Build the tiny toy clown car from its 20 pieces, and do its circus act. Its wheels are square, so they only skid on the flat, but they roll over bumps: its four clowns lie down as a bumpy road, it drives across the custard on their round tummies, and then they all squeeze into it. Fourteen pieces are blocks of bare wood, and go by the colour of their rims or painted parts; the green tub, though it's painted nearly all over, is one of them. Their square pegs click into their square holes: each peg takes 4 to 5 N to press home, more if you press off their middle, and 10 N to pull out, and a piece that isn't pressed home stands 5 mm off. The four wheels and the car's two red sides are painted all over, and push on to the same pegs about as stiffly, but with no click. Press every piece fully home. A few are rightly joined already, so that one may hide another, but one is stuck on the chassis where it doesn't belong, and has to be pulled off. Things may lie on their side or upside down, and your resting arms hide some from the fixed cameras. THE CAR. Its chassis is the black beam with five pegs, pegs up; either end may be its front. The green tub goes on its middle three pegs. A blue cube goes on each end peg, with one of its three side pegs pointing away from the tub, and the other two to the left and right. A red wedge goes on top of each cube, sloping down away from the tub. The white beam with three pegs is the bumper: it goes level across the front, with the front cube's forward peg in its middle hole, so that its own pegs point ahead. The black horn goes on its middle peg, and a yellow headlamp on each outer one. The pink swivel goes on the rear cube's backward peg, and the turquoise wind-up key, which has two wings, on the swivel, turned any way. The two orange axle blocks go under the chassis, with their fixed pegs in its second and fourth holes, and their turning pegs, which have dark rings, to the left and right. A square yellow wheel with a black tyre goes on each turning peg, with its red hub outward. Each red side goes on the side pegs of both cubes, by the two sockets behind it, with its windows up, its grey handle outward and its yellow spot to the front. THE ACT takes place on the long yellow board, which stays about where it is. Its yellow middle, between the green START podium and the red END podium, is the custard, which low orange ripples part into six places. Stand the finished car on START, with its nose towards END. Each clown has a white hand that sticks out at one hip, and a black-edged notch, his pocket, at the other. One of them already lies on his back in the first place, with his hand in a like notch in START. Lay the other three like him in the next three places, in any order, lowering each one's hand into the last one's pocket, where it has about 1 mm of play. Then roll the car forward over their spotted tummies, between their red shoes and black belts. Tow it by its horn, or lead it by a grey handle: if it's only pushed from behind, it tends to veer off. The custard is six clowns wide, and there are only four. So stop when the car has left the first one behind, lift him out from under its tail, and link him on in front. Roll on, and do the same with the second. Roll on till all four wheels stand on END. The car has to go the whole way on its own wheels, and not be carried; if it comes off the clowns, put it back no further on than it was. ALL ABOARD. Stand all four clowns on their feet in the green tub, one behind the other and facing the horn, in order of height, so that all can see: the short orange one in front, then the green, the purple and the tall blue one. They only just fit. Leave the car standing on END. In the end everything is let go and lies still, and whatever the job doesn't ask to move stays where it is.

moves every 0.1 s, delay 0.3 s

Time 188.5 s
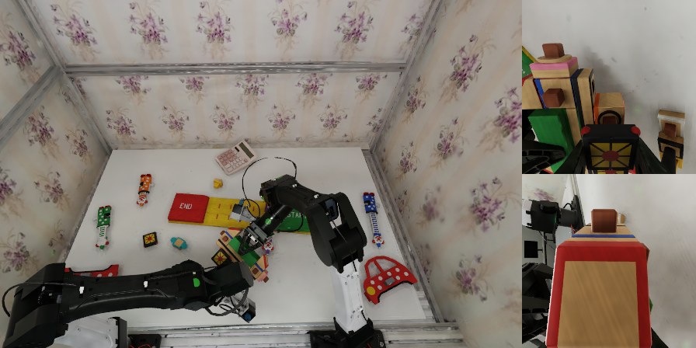C550 R489691337434552445523583551052 L484694321523584550429549449042

hold
L501500498
L502500497500501500490
R498497500499501502490 L502500497
R496494500498501504490 L502500498
R494491500497502506490 L502500498
R492489500496503507490 L502500498
R492488500496503508490 L502500498
R492487500496503508490 L502500498
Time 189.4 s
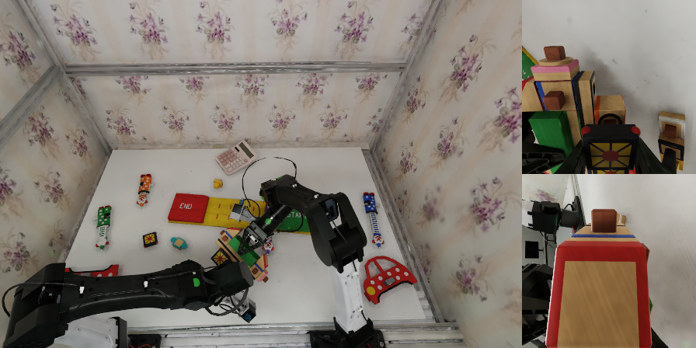C550 R488691337433551445522583551052 L484694321523584550429550449042

R493489501496503507490 L502500498
R493489501497502507490 L502500498
R492485498494503507490 L500502499
R491480496491504507490 L498504501500499501490
R490476494489504508490 L497505501
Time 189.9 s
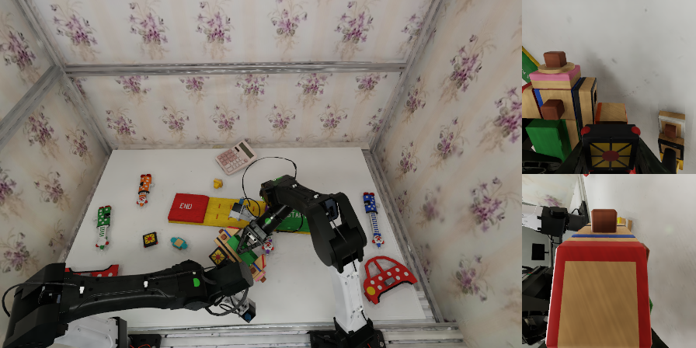C550 R487690337431548445520585549052 L484694321523584550429549450042

R489471491486505508490 L497507501500499502490
R489471491486505508490 L497507501
R488469491485505508490 L496508501499499503490
R488468490485505509490 L495509501499499503490
R487465489483506509490 L495510501499499504490
R487463487482506509490 L494511501499499504490
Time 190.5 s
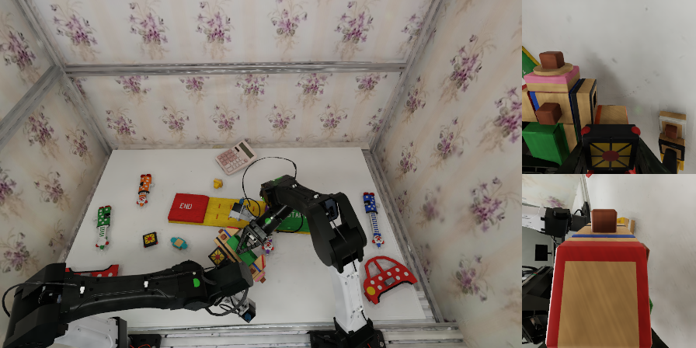C550 R487689336431546445520586547052 L484695321523583550429550450042

R486460486480507509490 L494512501499499504490
R486457485479507510490 L493513502499498504490
R486456484478507510490 L493513502498498505490
R486456484478507510490 L493513502499498505490
R486456484478507510490 L493513502499498505490
R486456484478507510490 L493513502499498505490
R486456484478507510490 L493513502499498505490
R486456484478507510490 L493513502499498505490
R486456484478507510490 L493513502499498505490
R486456484478507510490 L493513502499498505490
R486456484478507510490 L493513502499498505490
R489468488484505507490 L494509503499498503490
R492479491489503505490 L495506504
R496490496495501502490 L498503502500499501490
R500501500500500500490 L500500500500500500490
L500500500500500500523
L500500501500500500523
L500500501500500500520
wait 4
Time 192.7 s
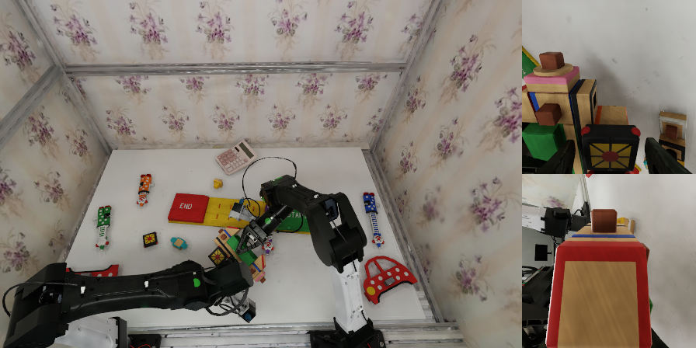C550 R487689336431546445520586547052 L484695321523583550429550450064

hold
R501506504
R502512508
R502512507 L498493495
R501510506 L496486491
R501505506 L493477485
R501502506503500501490 L493467482
R509494515503503501490 L493458481501499497500
R516486524503507501490 L491457482502497498500
R519483527503508501490 L487457480502497499500
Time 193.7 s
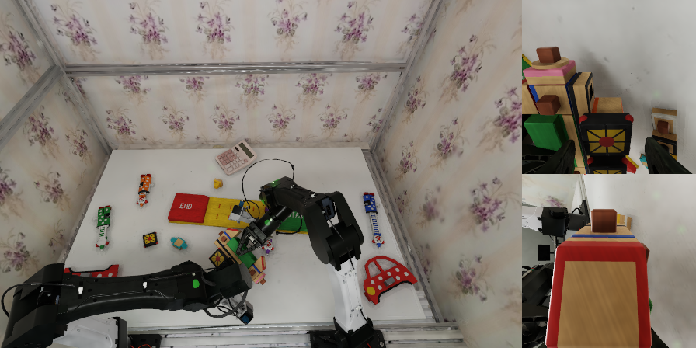C550 R487691336431545443521587544052 L483693318521585548427547450064

R518481526504507502490 L484457478501497501500
R512482517504504502490 L484462482501497501500
R508483511504502501490 L477479501498494501492
R507484510504502501490 L469497517495492502492
R506485510505502501490 L469505521494492503495
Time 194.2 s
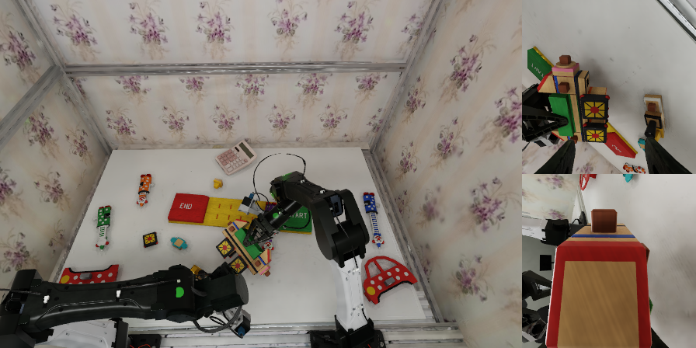C550 R493689343426545449525588542052 L482680310524584548428549451064

R505486510505502502490 L470512521492494503500
R504487508506501502490 L473515518490497503500
R503487507506500502490 L473516520489497502500
R502487506506500502490 L475514521489498501500
R502487506506500502490 L478514520489499500500
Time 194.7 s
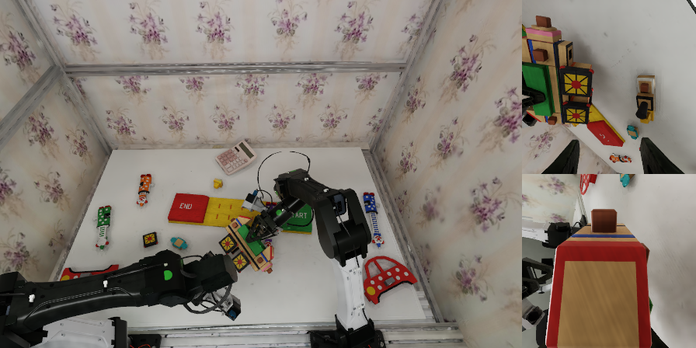C550 R494688344425545450526588540052 L472680317516588545433543440056

R502487506506500502490 L480514519489500499500
R502487506506500502490 L479517520489500500500
R502487506506500502490 L479520520488500501500
R502487506506500502490 L480520519488500501500
R502487506506500502490 L480520520488500501500
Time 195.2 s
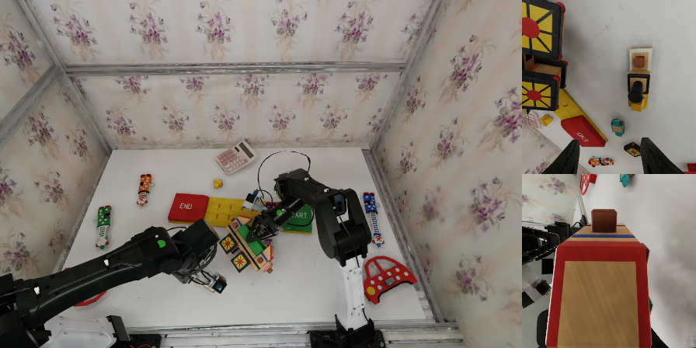C550 R494688344425545450526588540052 L460686329509593534439532428056

R502489506505500502490 L480518521488500500500
R502493504504500501490 L481515521489500500500
R501498502 L483512524490500499500
L484510525490500499500
L485509523491499499500
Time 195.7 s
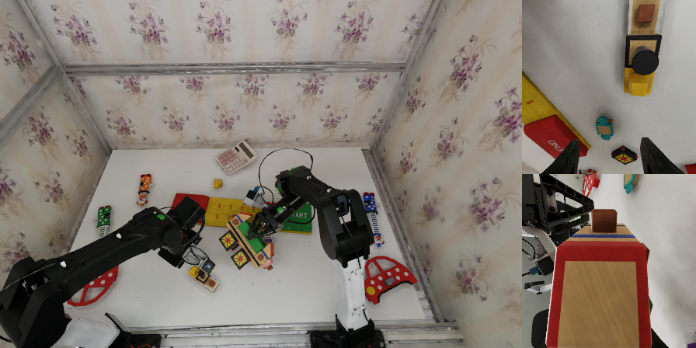C550 R495685346424545453525587543052 L448696338503598519444517419056

L487509518491500499500
L490506513492500499500
L492504510493501499500
L495501505494501499500
L496501501495501499500
